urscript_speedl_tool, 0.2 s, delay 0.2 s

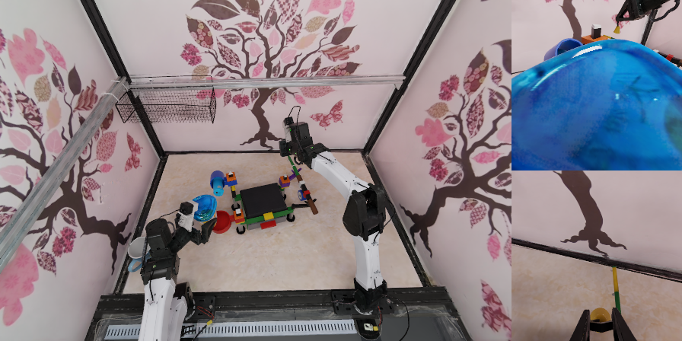R 122 652 698, -24 55 80, 96 1 28, 23. L -186 693 370, 52 27 81, 85 -6 -52, 75. Camera 888, -1 77 64, 100 1 0

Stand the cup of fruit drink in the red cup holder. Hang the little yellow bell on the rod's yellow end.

speedl(in_tool([-0.033, -0.015, 0.072, 0.01, -0.02, -0.02]), a=5) # right
rq_move(204) # right
speedl(in_tool([0.002, 0.006, 0.020, -0.12, -0.02, 0.05]), a=5) # left
rq_move(64) # left
